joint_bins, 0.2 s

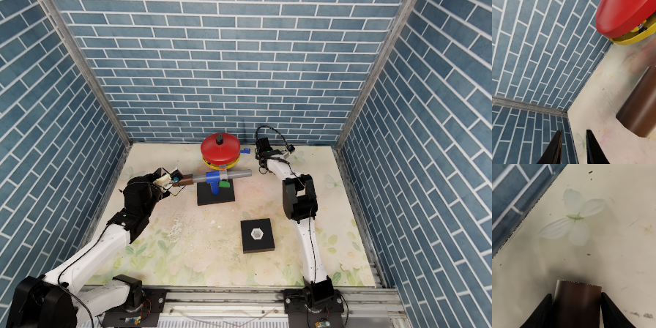R joints 16 144 120 -39 38 66, 582 -244 42, 51 -49 -70, -81 -56 -20, 47. L joints -15 65 37 12 -14 55, 378 246 230, 96 -1 -27, -23 -51 -83, 22. Camera -108 -59 899, 63 -1 -78, 0 -100 2

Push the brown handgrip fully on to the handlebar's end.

128 128 127 129 128 128 0 128 128 128 128 128 128 64
